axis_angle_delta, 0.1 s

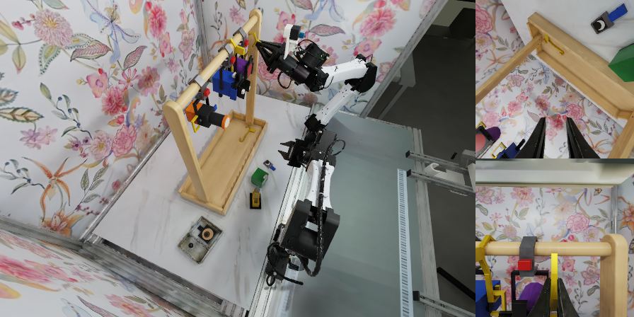R 296 -183 520, 91 -2 42, -2 -100 0, 8. L 120 -17 223, 75 -43 -51, -1 76 -65, 26. Camera 92 508 883, 22 -52 -83, -92 -38 -1

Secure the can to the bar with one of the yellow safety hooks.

right position: 0.0 0.0 0.3; rotation: 0.59 -0.81 -0.04 1.1; gripper: 0.0
left position: 0.0 0.0 0.0; gripper: 2.6
